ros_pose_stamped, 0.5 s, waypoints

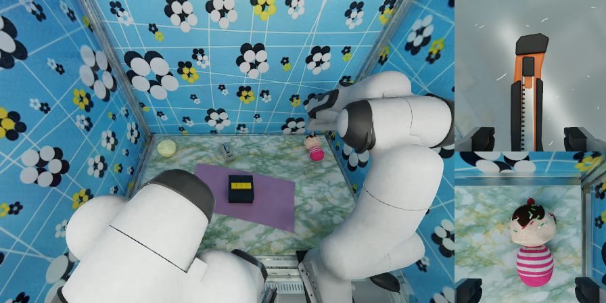R 589 -431 173, 0 0 -100, 0 -100 0, 78. L -162 -29 47, -1 0 -100, -85 52 0, 56. Camera -114 66 881, 63 1 -77, 0 -100 -1
right_pose: {position: {x: 0.5886, y: -0.4310, z: 0.1731}, orientation: {x: 1.000, y: 0.000, z: 0.000, w: 0.002}}
right_gripper: {position: 0.0779}
left_pose: {position: {x: -0.1623, y: -0.0292, z: 0.0474}, orientation: {x: 0.488, y: -0.873, z: 0.001, w: 0.004}}
left_gripper: {position: 0.0560}

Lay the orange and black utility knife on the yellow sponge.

right_pose: {position: {x: 0.5877, y: -0.4311, z: 0.1734}, orientation: {x: 1.000, y: 0.000, z: -0.004, w: 0.001}}
right_gripper: {position: 0.0780}
left_pose: {position: {x: -0.1652, y: -0.0374, z: 0.0199}, orientation: {x: 0.477, y: -0.879, z: -0.001, w: 0.000}}
left_gripper: {position: 0.0559}
